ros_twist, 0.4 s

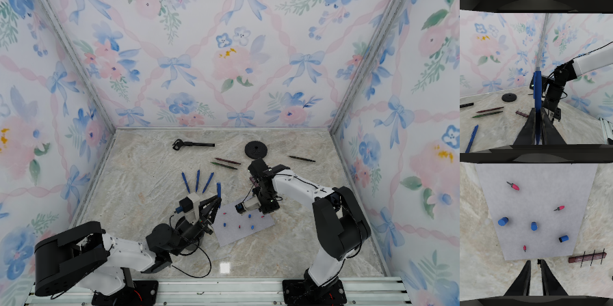R 280 -158 51, 6 3 -100, 93 36 7, 17. L 215 10 238, 69 -68 24, -72 -67 19, 9. Camera -126 -18 888, 63 -1 -78, -1 -100 1

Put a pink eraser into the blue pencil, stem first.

right_twist: {linear: {x: 0.001, y: 0.001, z: -0.001}, angular: {x: 0.00, y: 0.00, z: 0.00}}
right_gripper: {position: 0.018}
left_twist: {linear: {x: 0.000, y: 0.000, z: 0.000}, angular: {x: 0.00, y: 0.00, z: 0.00}}
left_gripper: {position: 0.000}
